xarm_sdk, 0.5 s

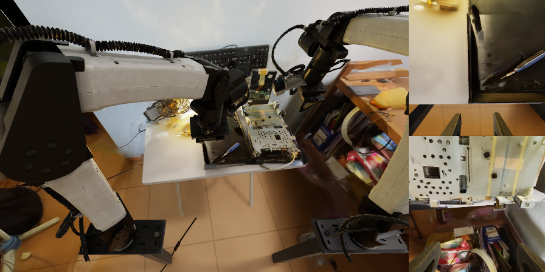R 396 -239 158, 13 2 -99, 99 8 13, 81. L 244 82 123, 22 1 -98, 11 -99 1, 33. Camera -90 91 529, 65 1 -76, 0 -100 -1
right.set_servo_cartesian([396.5, -238.9, 158.1, 172.4, -0.2, 94.7])
right.set_gripper_position(731)
left.set_servo_cartesian([244.4, 82.1, 123.3, 179.5, -12.6, 6.2])
left.set_gripper_position(296)

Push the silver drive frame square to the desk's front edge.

right.set_servo_cartesian([406.9, -234.2, 163.6, 167.0, 0.0, 94.7])
right.set_gripper_position(734)
left.set_servo_cartesian([230.3, 92.0, 129.6, 180.9, -13.3, 6.9])
left.set_gripper_position(299)
